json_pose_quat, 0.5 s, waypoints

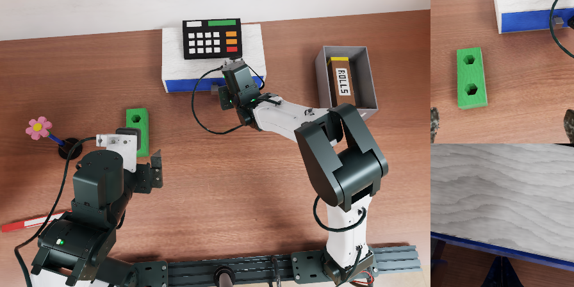R 498 -44 41, 68 13 -72, 19 -98 1, 0. L 259 184 211, 76 -12 -64, -15 -99 1, 89. Camera 72 30 786, 32 -2 -95, -7 -100 0
{"right": {"position": [0.498, -0.044, 0.041], "rotation": [0.032, -0.923, -0.092, -0.374], "gripper": 0.000}, "left": {"position": [0.259, 0.184, 0.211], "rotation": [0.036, 0.902, -0.067, 0.424], "gripper": 0.089}}

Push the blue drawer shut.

{"right": {"position": [0.465, -0.050, 0.071], "rotation": [0.036, -0.917, -0.090, -0.387], "gripper": 0.012}, "left": {"position": [0.259, 0.183, 0.212], "rotation": [0.037, 0.902, -0.068, 0.424], "gripper": 0.090}}
